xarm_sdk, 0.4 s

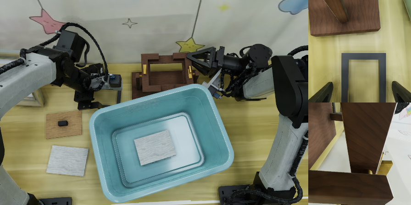R 409 -154 103, 25 97 1, -10 1 100, 20. L 336 121 30, -3 -45 -89, -100 9 -2, 93. Camera 59 -5 726, 32 -5 -95, -6 -100 3
right.set_servo_cartesian([409.1, -153.9, 103.0, 89.3, 5.4, 165.3])
right.set_gripper_position(182)
left.set_servo_cartesian([335.9, 120.7, 30.1, -178.9, -26.7, -95.8])
left.set_gripper_position(840)

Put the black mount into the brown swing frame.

right.set_servo_cartesian([408.9, -153.9, 106.0, 89.1, 6.9, 165.3])
right.set_gripper_position(86)
left.set_servo_cartesian([337.1, 117.1, 15.2, -179.4, -28.6, -96.6])
left.set_gripper_position(850)
